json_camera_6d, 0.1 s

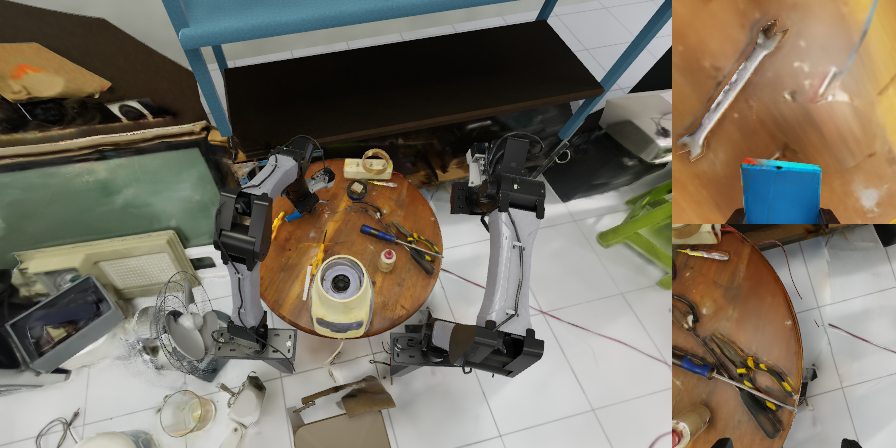R 295 -55 794, 3 -3 100, 100 3 -2, 51. L -90 -50 1047, 13 42 90, 60 69 -41, 33. Camera 958, -1 -46 -89
{"right": {"position": [0.295, -0.055, 0.794], "rotation": [0.031, -0.999, -0.034, 0.999, 0.031, -0.024], "gripper": 0.051}, "left": {"position": [-0.090, -0.050, 1.047], "rotation": [0.789, -0.593, 0.162, 0.601, 0.689, -0.406], "gripper": 0.033}}

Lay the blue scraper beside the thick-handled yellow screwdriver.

{"right": {"position": [0.295, -0.054, 0.794], "rotation": [0.032, -0.999, -0.032, 0.999, 0.033, -0.023], "gripper": 0.052}, "left": {"position": [-0.168, -0.070, 1.038], "rotation": [0.541, -0.809, 0.231, 0.836, 0.487, -0.251], "gripper": 0.019}}
